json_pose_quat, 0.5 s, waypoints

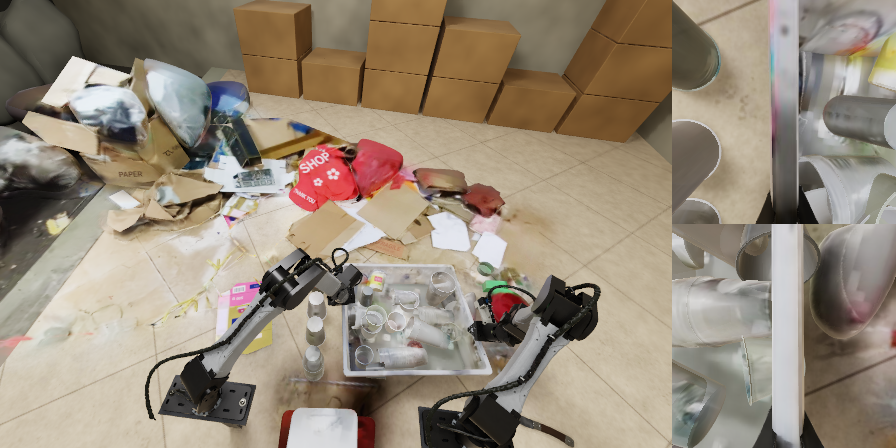R 345 -480 115, 40 24 -88, 12 -97 -21, 11. L 411 3 119, 36 -13 -92, 13 -97 19, 12. Camera -114 11 1104, 68 5 -73, 11 -99 3
{"right": {"position": [0.345, -0.480, 0.115], "rotation": [0.118, -0.970, -0.039, -0.209], "gripper": 0.011}, "left": {"position": [0.411, 0.003, 0.119], "rotation": [0.083, 0.977, 0.082, 0.176], "gripper": 0.012}}

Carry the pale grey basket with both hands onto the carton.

{"right": {"position": [0.355, -0.479, 0.215], "rotation": [0.107, -0.973, -0.036, -0.201], "gripper": 0.000}, "left": {"position": [0.421, 0.004, 0.219], "rotation": [0.082, 0.979, 0.075, 0.170], "gripper": 0.000}}
